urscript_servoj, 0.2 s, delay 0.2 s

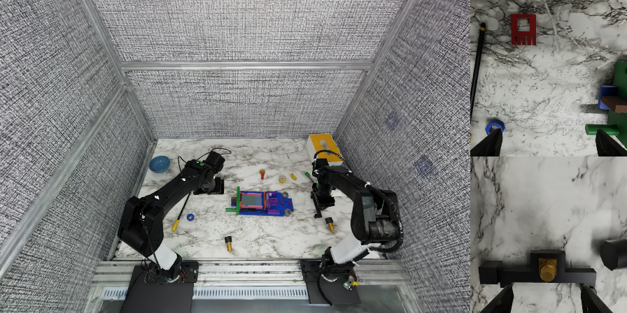R joints 0 94 59 -54 14 88, 279 -347 61, 2 -25 -97, -100 -3 -1, 60. L joints -29 91 72 -57 -7 -28, 299 166 132, 25 0 -97, 1 -100 0, 80. Camera -138 52 897, 64 0 -77, 0 -100 -1
servoj([0.0018, 1.6439, 1.0283, -0.9339, 0.2500, 1.5333]) # right
rq_move(93) # right
servoj([-0.4987, 1.5909, 1.2483, -1.0012, -0.1294, -0.4959]) # left
rq_move(39) # left

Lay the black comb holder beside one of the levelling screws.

servoj([-0.0149, 1.6865, 0.9857, -0.8290, 0.2571, 1.5157]) # right
rq_move(92) # right
servoj([-0.4987, 1.5909, 1.2487, -0.9993, -0.1296, -0.4959]) # left
rq_move(38) # left
